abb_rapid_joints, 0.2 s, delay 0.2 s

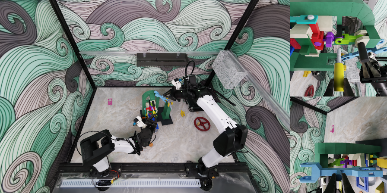R joints 17 95 93 -42 -38 37, 390 -79 286, 38 75 -55, 13 -63 -77, 10. L joints -64 93 33 59 -44 -91, 281 -5 200, 94 -34 0, 0 0 100, 15. Camera -126 57 887, 64 0 -76, 0 -100 0
T_ROB_R: MoveAbsJ [16.7,95.4,92.5,-41.6,-37.6,36.6], vmax, fine, tool0;
T_ROB_R: g_MoveTo 9.7;
T_ROB_L: MoveAbsJ [-64.1,92.7,32.8,58.8,-44.0,-90.8], vmax, fine, tool0;
T_ROB_L: g_MoveTo 15.2;

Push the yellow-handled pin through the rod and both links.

T_ROB_R: MoveAbsJ [17.3,95.7,93.8,-42.6,-36.8,37.2], vmax, fine, tool0;
T_ROB_R: g_MoveTo 0.0;
T_ROB_L: g_MoveTo 0.0;
